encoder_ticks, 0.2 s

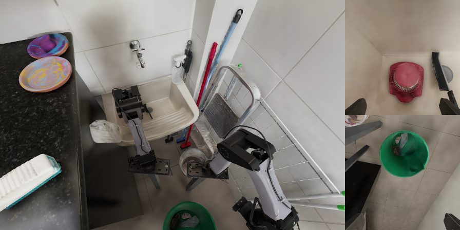R joints -143 86 52 -56 8 -91, -202 -279 267, -8 11 -99, -79 -61 -1, 91. L joints 22 116 38 31 -3 -3, 373 317 168, 60 31 -73, 44 -90 -2, 84. Camera -182 39 1055, 51 1 -86, 6 -100 2
420,3029,2642,1415,2143,1018,91,2300,3363,2481,2399,2011,2019,84

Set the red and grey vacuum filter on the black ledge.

420,3029,2642,1415,2143,1018,92,2294,3397,2500,2422,2021,2010,85
